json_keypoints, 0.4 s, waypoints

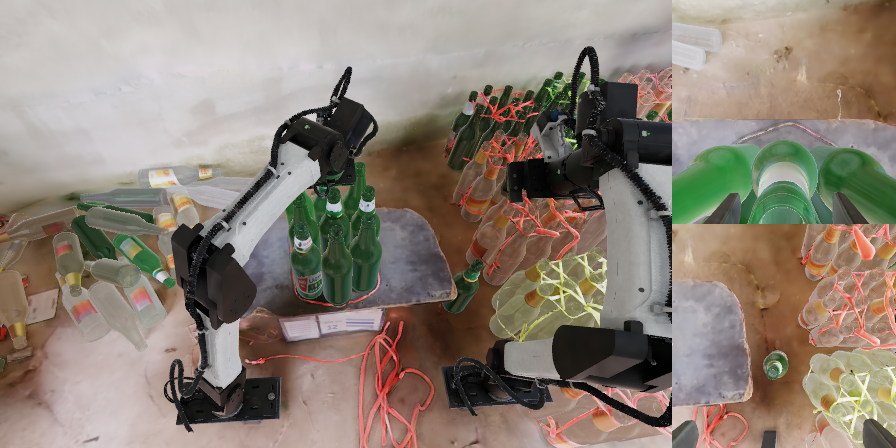R 276 -325 311, 48 -1 -88, -2 -100 0, 94. L 398 50 245, 57 5 -82, 6 -100 -2, 51. Camera -132 43 827, 56 -1 -83, -5 -100 -3
{"right": {"points": [218.6, -324.1, 416.2, 276.8, -268.1, 310.7, 275.0, -382.1, 310.8]}, "left": {"points": [329.5, 43.9, 343.8, 399.8, 14.5, 244.5, 395.6, 85.3, 245.9]}}

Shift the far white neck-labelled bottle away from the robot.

{"left": {"points": [330.6, 45.3, 346.1, 400.6, 14.8, 247.2, 397.4, 84.6, 248.1]}}
